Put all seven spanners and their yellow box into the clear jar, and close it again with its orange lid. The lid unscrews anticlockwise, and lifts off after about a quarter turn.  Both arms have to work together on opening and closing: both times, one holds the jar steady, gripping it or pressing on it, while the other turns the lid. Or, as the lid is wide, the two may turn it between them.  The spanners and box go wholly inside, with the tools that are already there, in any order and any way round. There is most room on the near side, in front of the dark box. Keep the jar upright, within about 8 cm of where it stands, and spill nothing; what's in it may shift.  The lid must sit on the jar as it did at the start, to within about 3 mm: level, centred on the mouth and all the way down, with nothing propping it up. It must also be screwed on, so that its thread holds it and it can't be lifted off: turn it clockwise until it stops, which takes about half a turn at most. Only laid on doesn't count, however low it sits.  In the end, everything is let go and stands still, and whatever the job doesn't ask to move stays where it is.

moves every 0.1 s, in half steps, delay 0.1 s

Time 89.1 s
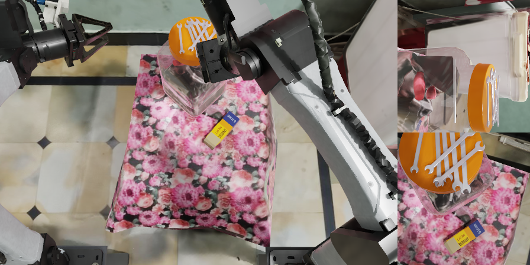C572 R501643333486586549596500528068 L451666357587527540528404504042

R399508543508492502500 L579508470491554452495
R419508534506494501500 L567496485498546470500
R431504530506496501500 L558488499504538481500
R448502524 L544482511508530487500
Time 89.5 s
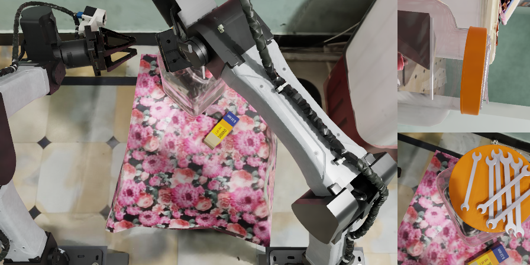C572 R486644340481584551594501534064 L463671355598512519511401508037

R461506514501498497500 L534484511508524490500
R481508504 L518494502503516493500
R492508498 L509498499501510494500
R500510493 L503498498501508497500
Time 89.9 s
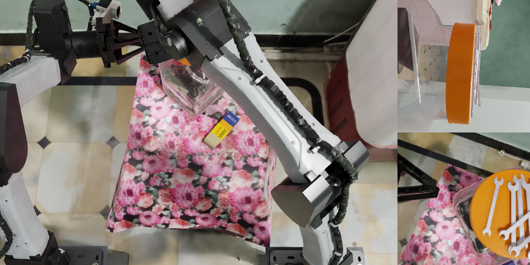C572 R481644342480583552594501535064 L467669356599508511508400504037

R501508494 L502496499501506497500
R499508496
R499508496
R498506497
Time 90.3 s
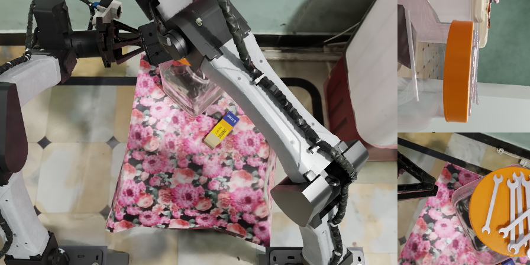C572 R481644342481584551594500535064 L467669356599508510507400505037

R499506498
hold
hold
hold
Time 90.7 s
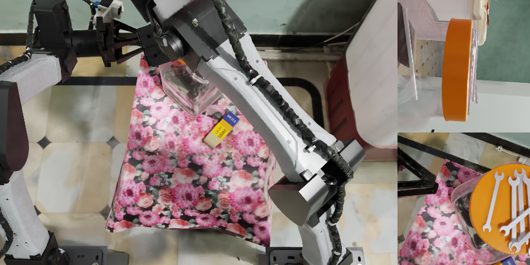C572 R481645342482584551594499534064 L467669356599507509507400504037

hold
L512508499500504500500
R500504500 L524516500498510501500
R500504500 L533518502497514499500
